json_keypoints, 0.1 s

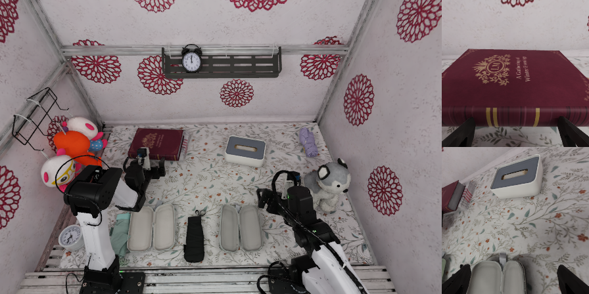R 245 -228 154, 78 28 -56, 0 -89 -45, 93. L 474 244 69, 97 -9 -22, -8 -100 3, 93. Camera -147 -47 888, 64 -1 -77, -2 -100 0
{"right": {"points": [151.8, -262.0, 220.6, 245.5, -177.7, 179.1, 245.4, -279.0, 128.1]}, "left": {"points": [357.6, 254.5, 95.6, 469.5, 188.1, 70.4, 478.9, 300.2, 67.5]}}

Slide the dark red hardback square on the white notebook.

{"right": {"points": [151.8, -262.0, 220.7, 245.5, -177.7, 179.2, 245.4, -279.1, 128.2]}, "left": {"points": [376.4, 253.8, 90.1, 486.1, 185.0, 61.9, 498.0, 297.2, 60.1]}}
